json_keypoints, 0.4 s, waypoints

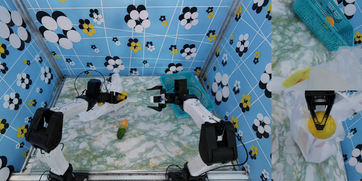R 363 -116 224, 24 92 -32, 78 2 63, 89. L 406 37 179, 29 -89 -36, -58 -46 67, 60. Camera -117 -46 879, 63 1 -77, 0 -100 -1
{"right": {"points": [334.2, -226.1, 262.7, 320.6, -117.2, 189.6, 405.6, -115.3, 258.3]}, "left": {"points": [371.7, 143.5, 222.9, 383.0, 18.6, 206.1, 429.6, 55.8, 152.4]}}

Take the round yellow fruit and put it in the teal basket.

{"right": {"points": [335.8, -225.1, 275.5, 325.6, -114.9, 203.8, 406.6, -113.9, 277.3]}, "left": {"points": [376.2, 138.9, 236.0, 393.9, 20.7, 213.3, 418.5, 36.3, 186.2]}}
